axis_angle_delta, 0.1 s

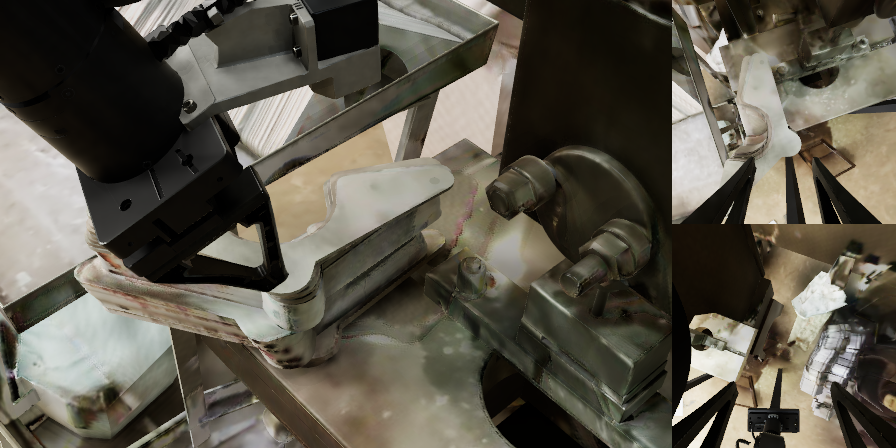R 279 -352 303, 48 1 -88, 1 -100 -1, 93. L 247 156 123, 38 -32 -87, -64 -77 1, 58. Camera -26 -47 460, 62 34 -70, 49 -87 0

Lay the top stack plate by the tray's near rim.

left position: 0.2 -0.3 -0.3; rotation: -0.10 -0.53 0.84 0.6; gripper: 5.8
